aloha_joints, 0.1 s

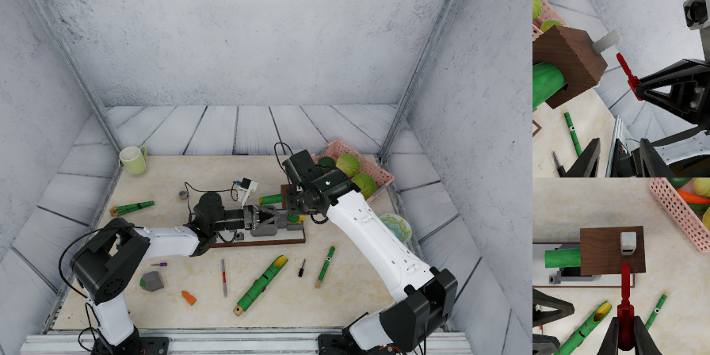R joints 31 83 87 -66 13 24, 314 -166 251, 50 2 -86, 5 -100 0, 13. L joints -39 107 53 53 45 -59, 301 -91 213, 11 -99 -1, -50 -6 86, 38. Camera -127 -64 881, 65 0 -76, -1 -100 0
[-0.676, 1.863, 0.923, 0.922, 0.778, -1.023, 0.41, 0.536, 1.457, 1.523, -1.158, 0.229, 0.423, 0.14]

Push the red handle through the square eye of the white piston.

[-0.676, 1.863, 0.923, 0.922, 0.777, -1.023, 0.41, 0.518, 1.478, 1.544, -1.173, 0.219, 0.390, 0.00]
